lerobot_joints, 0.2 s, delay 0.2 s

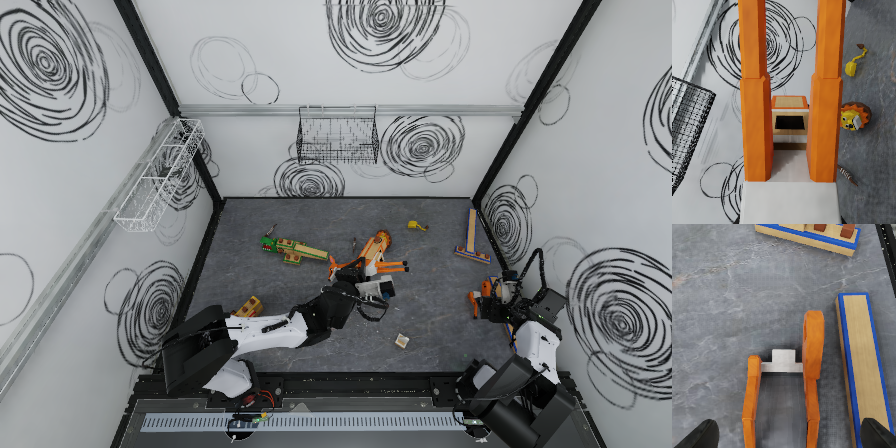R joints -46 57 27 -24 -28 -34, 230 -425 82, 69 -3 -73, -4 -100 0, 80. L joints -62 83 39 34 -34 58, 277 -20 216, 88 -46 -13, -31 -34 -89, 32. Camera -126 65 886, 64 -1 -77, 0 -100 1
{"right_j1.pos": -45.6, "right_j2.pos": 57.4, "right_j3.pos": 26.7, "right_j4.pos": -24.4, "right_j5.pos": -28.1, "right_j6.pos": -33.7, "right_grip.pos": 87, "left_j1.pos": -62.5, "left_j2.pos": 82.9, "left_j3.pos": 39.1, "left_j4.pos": 34.5, "left_j5.pos": -34.4, "left_j6.pos": 58.0, "left_grip.pos": 34}

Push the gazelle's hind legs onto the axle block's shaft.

{"right_j1.pos": -40.4, "right_j2.pos": 63.3, "right_j3.pos": 25.4, "right_j4.pos": -17.4, "right_j5.pos": -23.2, "right_j6.pos": -29.6, "right_grip.pos": 88, "left_j1.pos": -62.5, "left_j2.pos": 82.9, "left_j3.pos": 39.1, "left_j4.pos": 34.5, "left_j5.pos": -34.4, "left_j6.pos": 58.0, "left_grip.pos": 19}
